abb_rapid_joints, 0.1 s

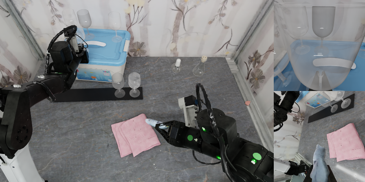R joints 43 51 40 -20 -10 54, 207 -71 215, 49 70 -51, 16 -65 -75, 21. L joints -6 114 76 28 -2 -1, 594 262 216, 98 -4 -18, -4 -100 1, 6. Camera -6 -2 712, 58 2 -81, 2 -100 -1
T_ROB_R: MoveAbsJ [43.0,50.7,39.7,-19.8,-10.2,54.0], vmax, fine, tool0;
T_ROB_R: g_MoveTo 20.8;
T_ROB_L: MoveAbsJ [-5.9,114.3,75.9,28.1,-2.2,-1.1], vmax, fine, tool0;
T_ROB_L: g_MoveTo 6.5;

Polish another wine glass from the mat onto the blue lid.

T_ROB_R: g_MoveTo 0.0;
T_ROB_L: MoveAbsJ [-5.4,114.9,75.6,30.4,-0.3,-0.5], vmax, fine, tool0;
T_ROB_L: g_MoveTo 0.0;
